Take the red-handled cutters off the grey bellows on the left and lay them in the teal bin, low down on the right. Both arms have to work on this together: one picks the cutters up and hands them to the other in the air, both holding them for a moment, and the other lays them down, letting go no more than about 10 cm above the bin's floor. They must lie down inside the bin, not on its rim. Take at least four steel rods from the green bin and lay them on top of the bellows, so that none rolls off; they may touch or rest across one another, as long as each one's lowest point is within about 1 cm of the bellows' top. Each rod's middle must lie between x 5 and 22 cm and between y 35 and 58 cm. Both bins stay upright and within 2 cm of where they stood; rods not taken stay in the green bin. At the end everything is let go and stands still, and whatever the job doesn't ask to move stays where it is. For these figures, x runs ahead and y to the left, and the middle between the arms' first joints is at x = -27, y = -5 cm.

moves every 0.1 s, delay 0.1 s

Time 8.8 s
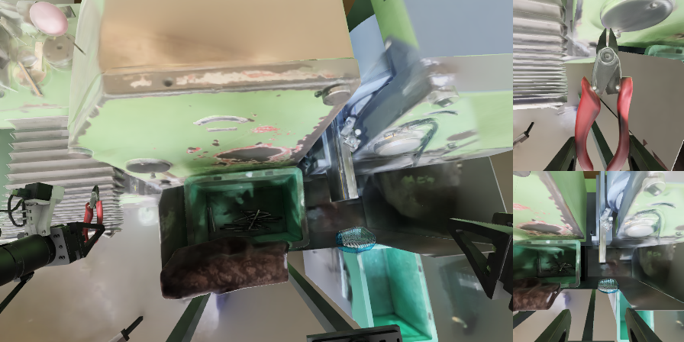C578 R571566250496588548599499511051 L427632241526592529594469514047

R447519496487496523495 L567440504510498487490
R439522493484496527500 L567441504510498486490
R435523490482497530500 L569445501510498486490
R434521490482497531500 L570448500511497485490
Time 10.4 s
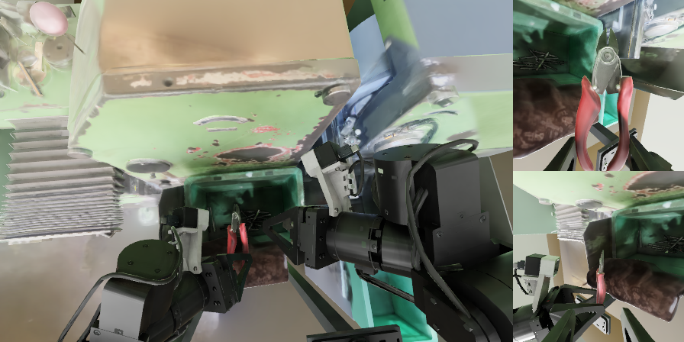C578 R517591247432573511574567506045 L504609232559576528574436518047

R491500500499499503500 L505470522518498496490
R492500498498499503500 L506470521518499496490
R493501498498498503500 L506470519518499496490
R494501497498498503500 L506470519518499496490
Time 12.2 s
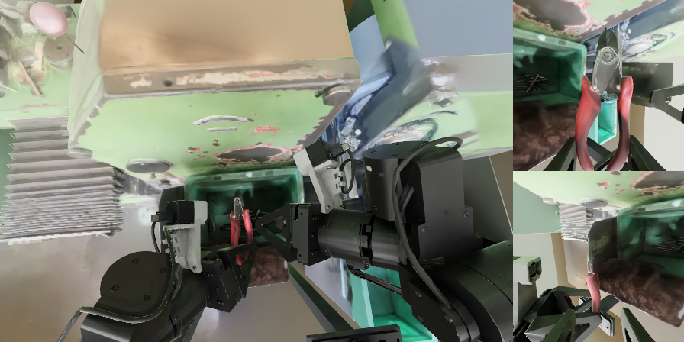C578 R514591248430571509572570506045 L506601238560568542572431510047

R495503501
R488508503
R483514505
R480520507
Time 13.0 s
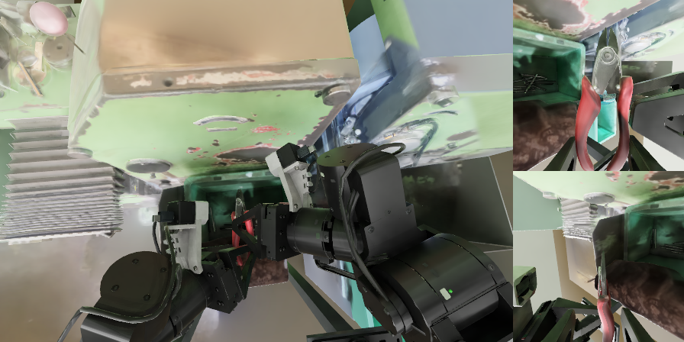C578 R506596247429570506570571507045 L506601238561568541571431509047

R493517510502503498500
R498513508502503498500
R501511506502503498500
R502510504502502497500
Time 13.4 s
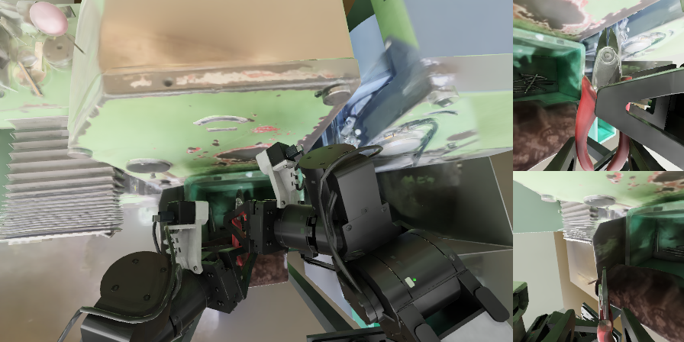C578 R502599249428569508570572506045 L506601238561568541571431509047

R502510503501502497500
R503509503501502497500
R503509503501502497500
R503508502501502498460
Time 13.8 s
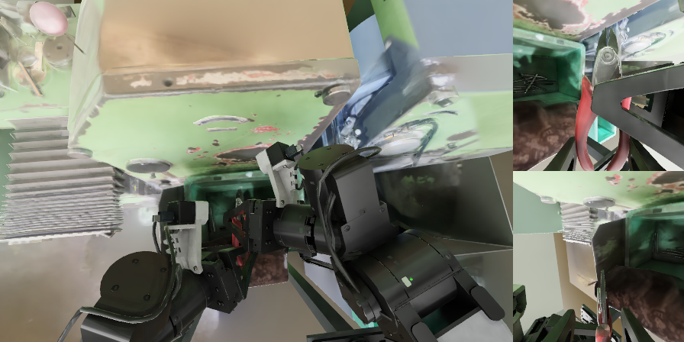C578 R502600249429570509570571506045 L506601238561568541571431509047

R502506501501501498460
R501503501500500499475
R500499499500500500487
R500499499500500500487
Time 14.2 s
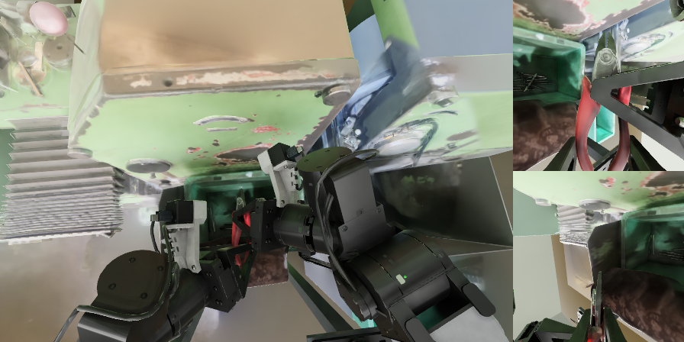C578 R503602250430571510571570506013 L506601238561567541571430510047

R500499499500500500487
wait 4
L500501500500500502523
L500501500500500501523
L500500499500500501520
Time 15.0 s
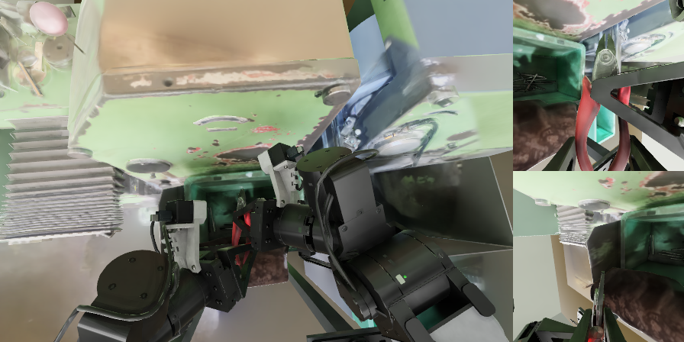C578 R503602250430571510572570506013 L506601238561568541571430509058

hold
L498499501
L498499500
L496496499
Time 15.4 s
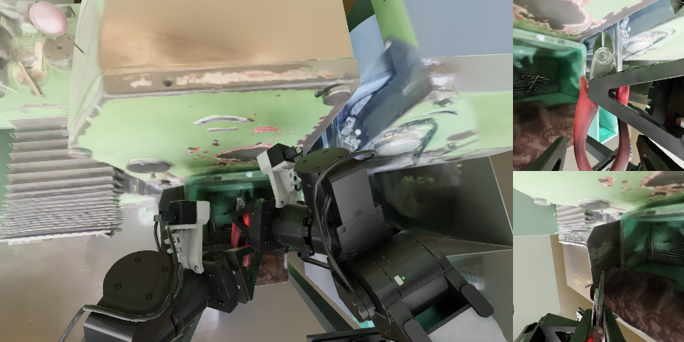C578 R502602250430571510572569506012 L506602238560568541572431508068

L493492497
L487484492
L481475489
R507498500500500498490 L479471489501501502500
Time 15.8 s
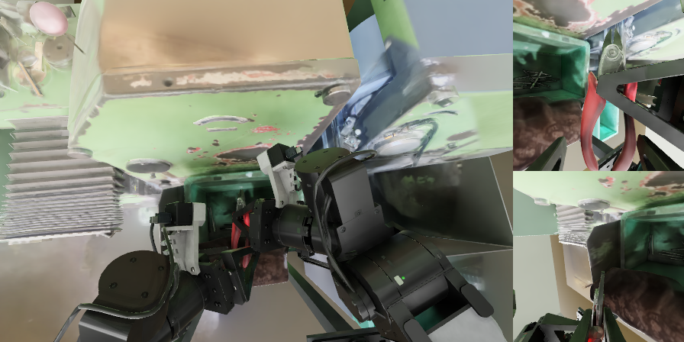C578 R502602250430571510572569506012 L503601237559570540573432511068

R515496499500501495490 L480473488499503505500
R533493498502502489490 L485485491495505510500
R550487499504503483490 L487496495492505515500
R568479500508504478490 L487508500490504519500
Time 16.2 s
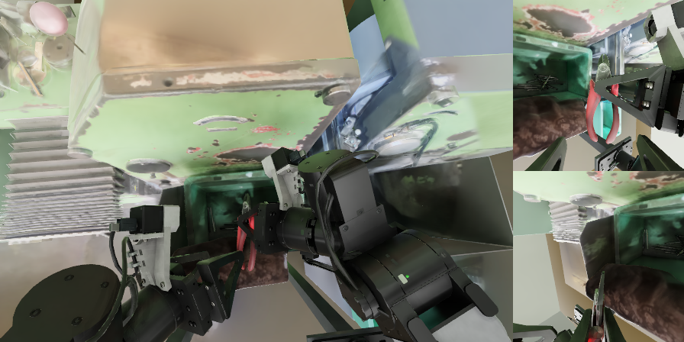C578 R507604248435575508576565503012 L498592236555573541577437510068

R577475498509503474490 L485512502489503522500
R583478494508502470490 L485511502490503524500
R586483490506502468490 L486509503491503525500
R587487487504502467490 L484509504491503525500
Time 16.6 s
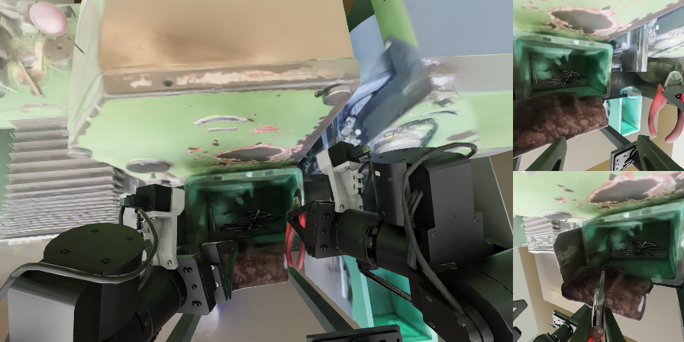C578 R525597250450585518586551501012 L495593239542584534587451512068

R588488484503502467490 L483510504490502525500
R587490480502501469490 L481510504490502526500
R586491477501501470490 L482510503490502526500
R585495473500501472490 L486514502490505524500
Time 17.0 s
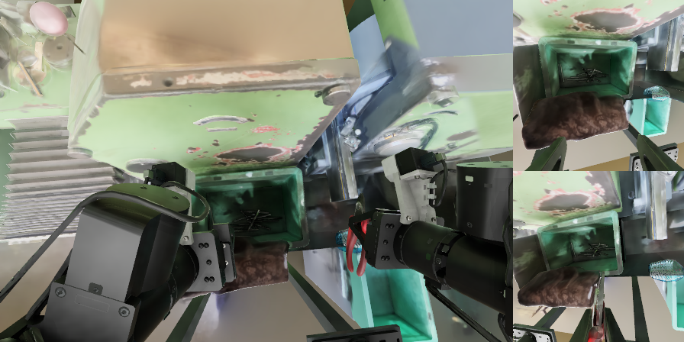C578 R553594248479594525597523496012 L492595243521595525596476512068

R583499470498500473490 L490519502489508523500
R582504467496500474490 L500530502488516518500
R581507465494500475490 L508538502487523515500
R580506466493500475490 L517546501487529510500
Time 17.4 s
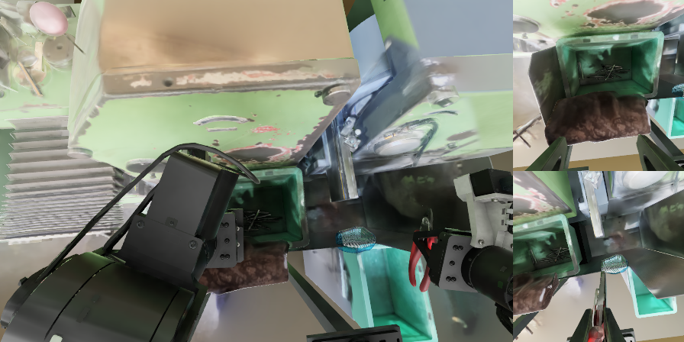C578 R576593243499596528599504490012 L492599246506598517600493505068

R579505468493500475490 L523550503487532507500
R577505469494498476490 L527555504490532505460
R577505471496497477490 L529559506493530503460
R572507466496494480490 L530564505496527502472
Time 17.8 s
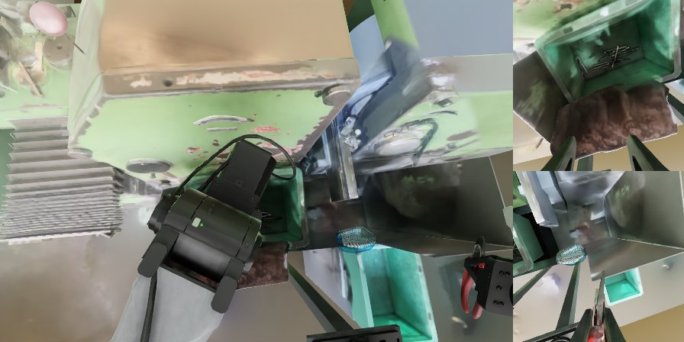C578 R602597231520596520597483483012 L499617248499600501596501473040

R567509462496491483490 L527571501496525503492
R559514456496487488490 L524576499497522504500
R553518454496484492490 L523576500498520504500
R547522455497481495490 L517570501499516503500
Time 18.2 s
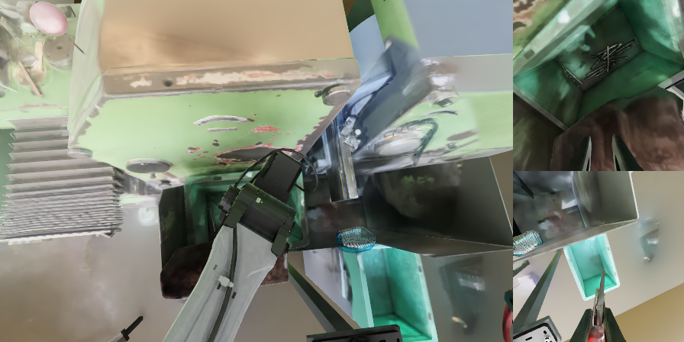C578 R622603216530594515594473482012 L509637248497600498586502450022

R544525458497479496490 L512565502500513502500
R537538467497480498490 L504556500500508502500
R532548474497482498490 L499550498500505502500
R523560484499485497490 L497538496500502502500
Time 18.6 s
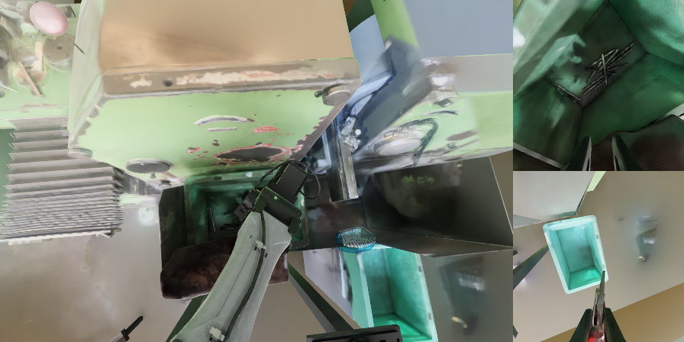C578 R634613200528595514596473491012 L513655250496600498580502440022

R521565488500488496490 L496530495
R520569491501491495490 L495520493498501502500
R523569492501493493490 L495515491498501503500
R525568491502495492490 L493513489497501503500
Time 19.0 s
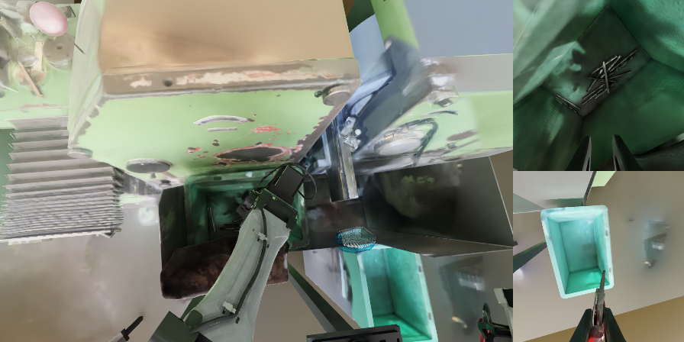C578 R636636194522596515597477499012 L514661251497600501579503439022

R526567491502496491490 L492513488496500504500
R527566490502497490490 L491513487496500504500
R526565491501497490490 L491512487495500504500
R524561492501497490490 L492511488496500504500
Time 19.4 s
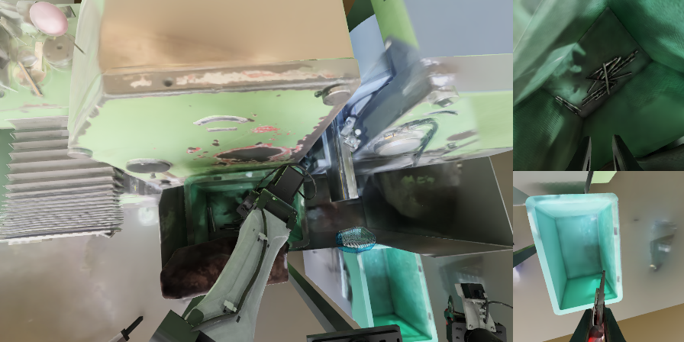C578 R637657191521596516598478500012 L514662252497600501579503439022

R523557492501497490490 L495507492497500503500
R520548494501497491490 L497502494
R517542495501497492490 L499500497
R517528497501497492490 L498500497
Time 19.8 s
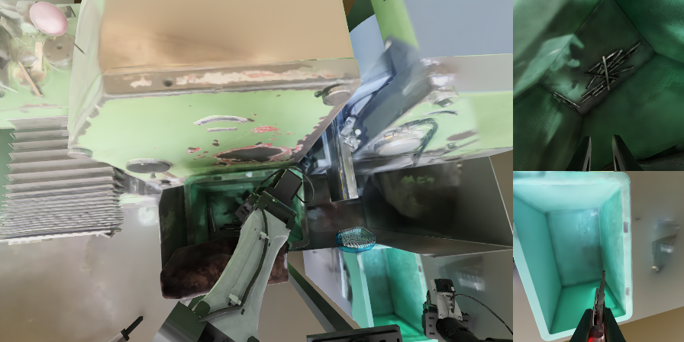C578 R639678188523596516597477500012 L513665249494600499578504438022

R518519498501497492490 L498499498
R516509499501498493490 L498499498
R512505499500498495490 L498499498
R508503499500498497490
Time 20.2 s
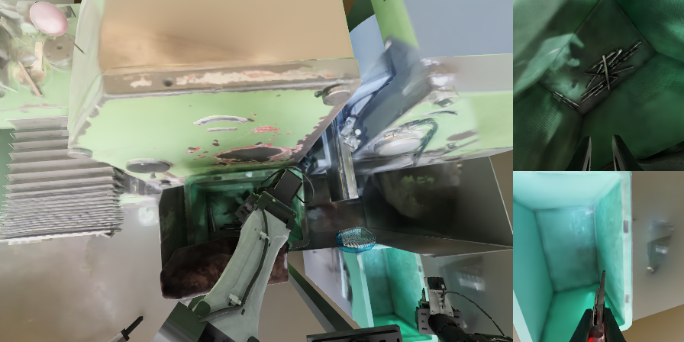C578 R642685188527595517596472501012 L513664249494600498578504438022

R504504499
R503504499
R502504500
R501504500
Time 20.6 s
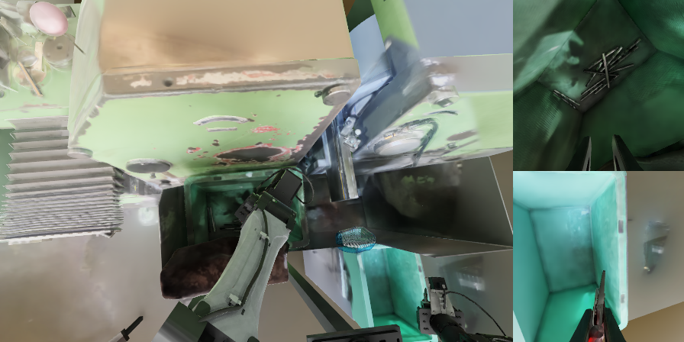C578 R643686188529594517595470502012 L512664248493600497578504438022

R500503500
hold
hold
hold
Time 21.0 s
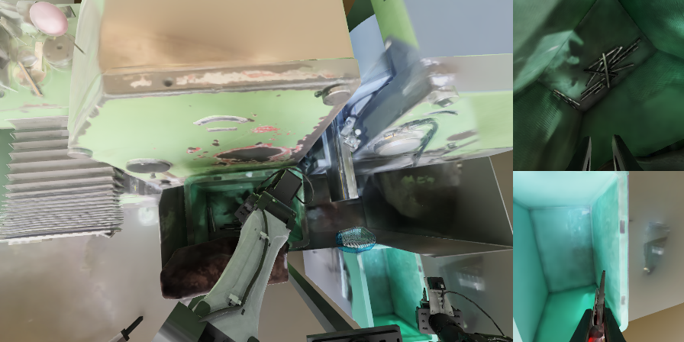C578 R643686188529594517595470503012 L512664248493600497578504438022

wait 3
R500507500 L501506501
R501514500 L501512501
R501532500 L501528500499500501500
R503544501 L502542501
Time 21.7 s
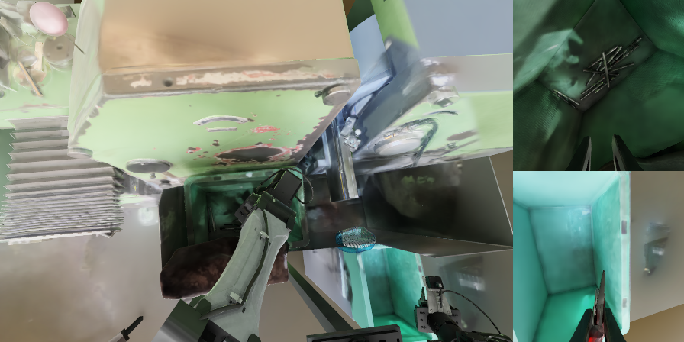C578 R643690188528594518596471503012 L512666248493600496578504438022

R505558501 L503556503499500502500
R508564502 L506562506501500501500
R510566501500499496490 L510562509501500500500
R510566501501499496490 L513559511501500498500
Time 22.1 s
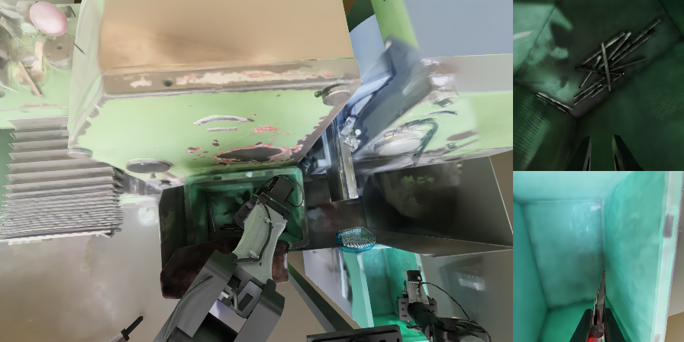C578 R643711187526595517596473503012 L509684244487598489578503438022

R507564501501499496490 L514550511501500497500
R503564500500499497490 L514543508500499496500
R499557499 L512530506500499496500
R497552499 L512521505500499495500
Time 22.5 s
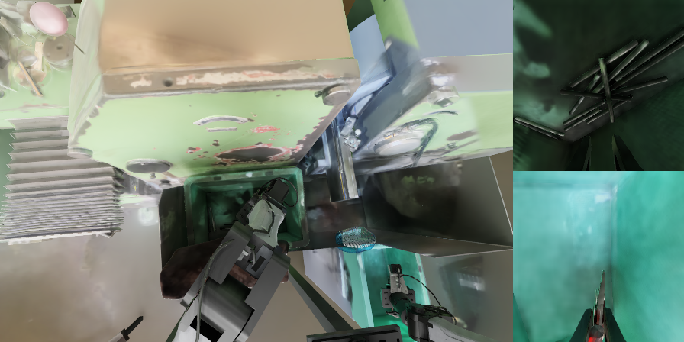C578 R644734187528594518596471503012 L509701244485598486578503438022

R498539499 L511511505501499495500
R499530499 L512506506501499495500
R498519500 L511503506501499495500
R497513500 L511503505501499496500
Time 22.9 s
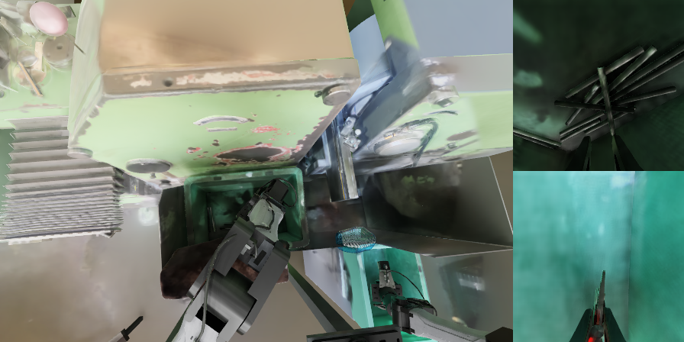C578 R645748187530594518595469504012 L510704244485598485578502438022

R495507500 L509503503501500496500
R493504500 L509503503500499496500
R493502500 L508503503500500496500
R493502500 L506502502
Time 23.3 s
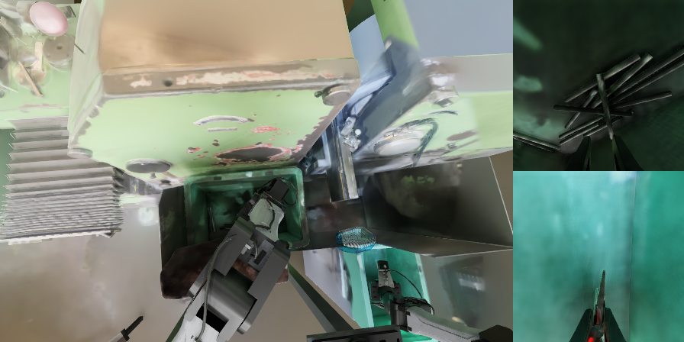C578 R646750187531593518595468504012 L511705245487598486578501438022

R493502500 L503501501
R493502500
R492502500
R493502500
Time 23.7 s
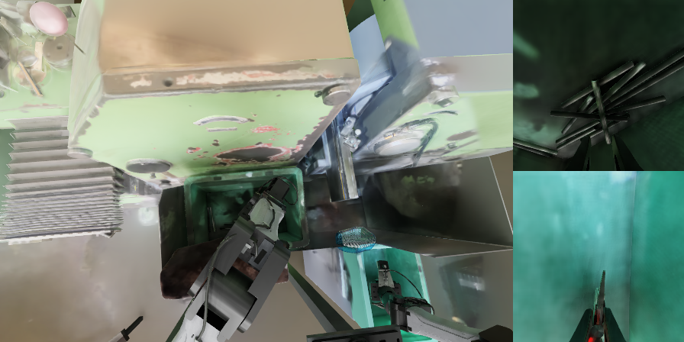C578 R646750187531593518595468504012 L512705245489598486579499438022

R493502500
R495501500
R496501500
R498500500
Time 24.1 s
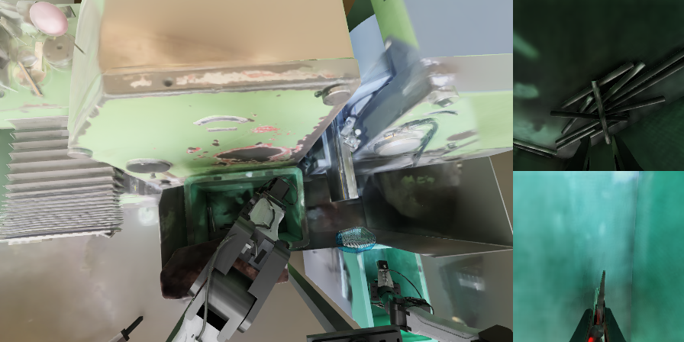C578 R645750187530594518595469504012 L512705245490598486579499438022

hold
hold
hold
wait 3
R501500500500500500534 L500502500
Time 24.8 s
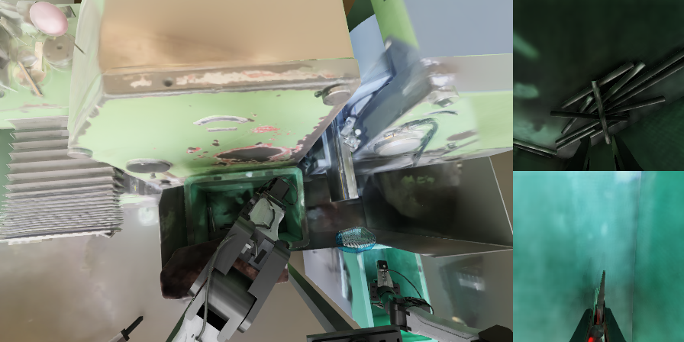C578 R645750187530594518595469504012 L512705245490598486579499438022

R501500500500500500534 L501505499
R501500500500500500526 L501510499
L502513499500501501500
L502513499
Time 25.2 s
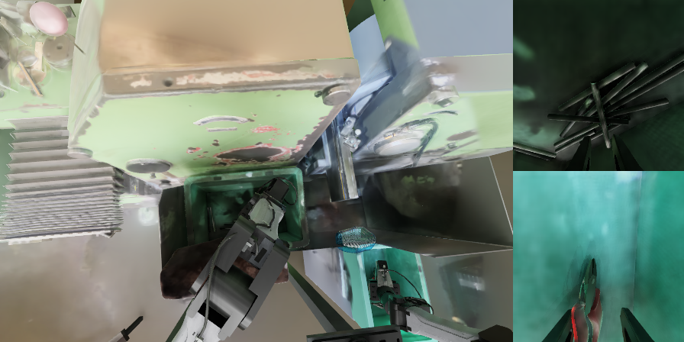C578 R644750187530594518595469504044 L512707245489598485579499438022

L502511499500501501500
R500496500 L502507499
R500492500 L503504500
R502480500 L502502500
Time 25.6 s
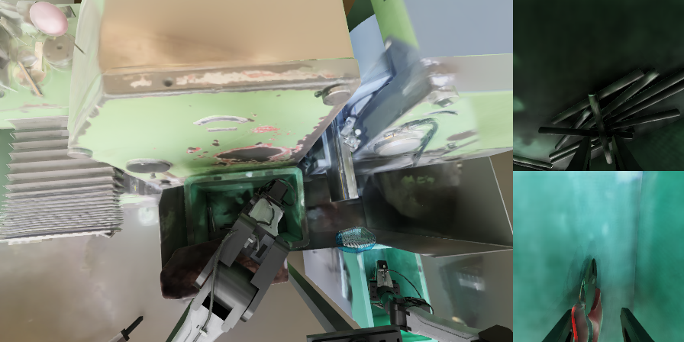C578 R644750187529594518595470504044 L512711244489598484579499438022

R506469500 L502501500
R517452501500500496500 L502500501
R529440501500501493500 L502500500
R531430502500501493500 L502500500
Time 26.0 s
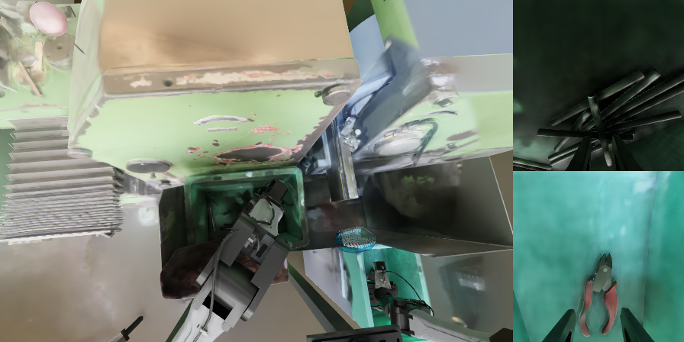C578 R638743187524595518597475504044 L512711244489598484578499438022

R528426503500501493500
R524424504500500494500 L501500500500500501478
R520423505500500495500 L500500501500500501478
R515430505500501497500 L500500500500499500493
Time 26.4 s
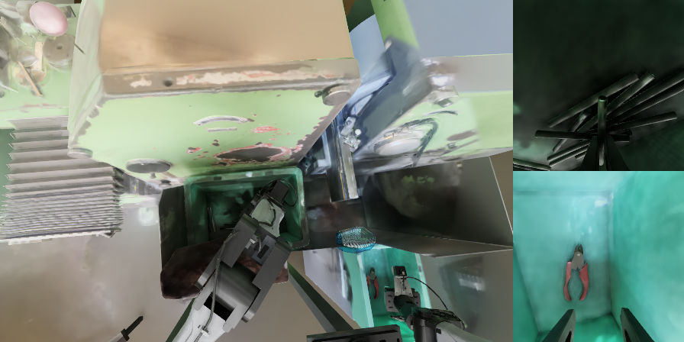C578 R644721188528594519596471504044 L513711244489598485578499437007

R511436505 L498499498499499501495
R506453505 L498499498499499501495
R502466505 L498499498499499501495
R500481505 L498499498
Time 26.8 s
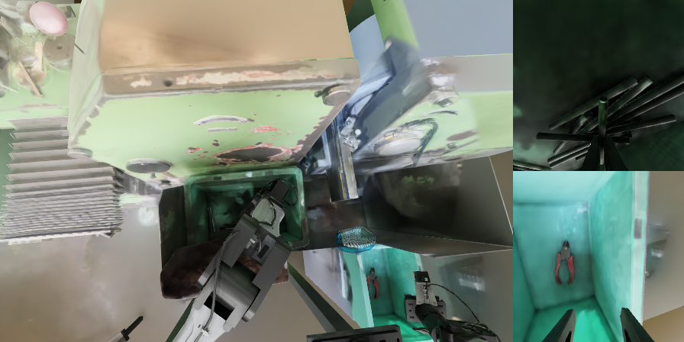C578 R647702188531593519595468504044 L513711245489598485578499437006

R499489504 L498499498
R502492504 L498499498
R505491503 L498499498
R506491503 L498499498
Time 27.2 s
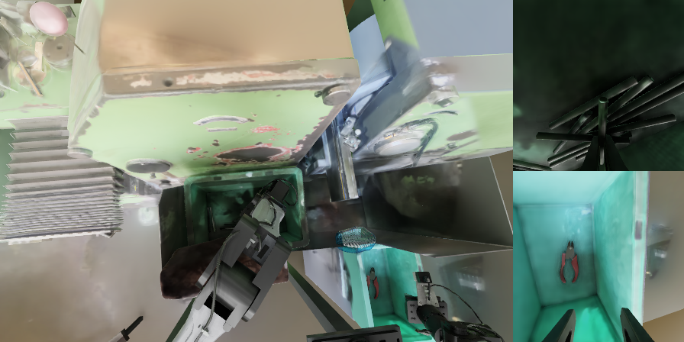C578 R646701188528594519595471504044 L513711245489598485578499437006

R507491503
R507492502
R505494501
R502498499
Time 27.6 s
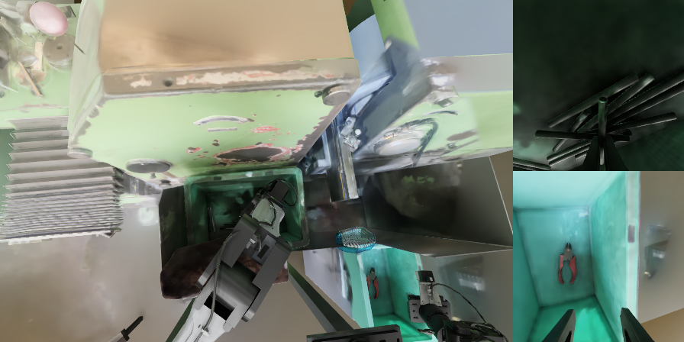C578 R647699189529594519595470503044 L513711244488598484578499438006

hold
hold
hold
hold
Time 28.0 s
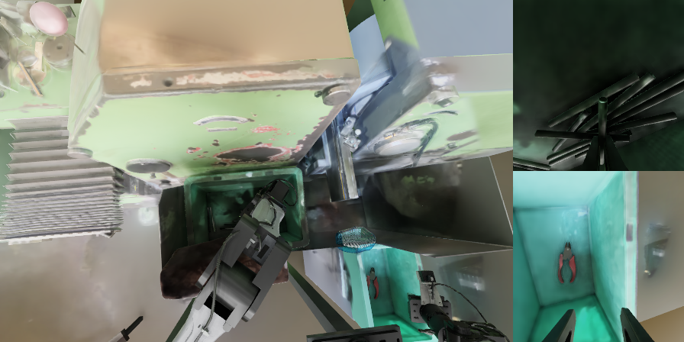C578 R647699189530594518595469502044 L513711244488598484578499438006

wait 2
L500497501
L501493501
L501483503
L503473505501501500495
L503457509504501500495
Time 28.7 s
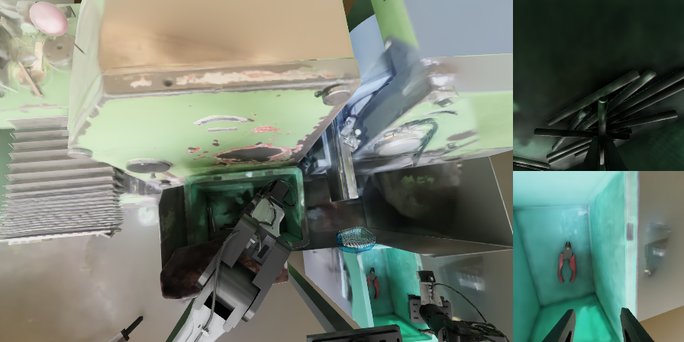C578 R647699189530594518595469502044 L512711243488598483578499438006

L506442516508501499495
L506429521511501498495
L504424522512501497495
L499421517511501496495
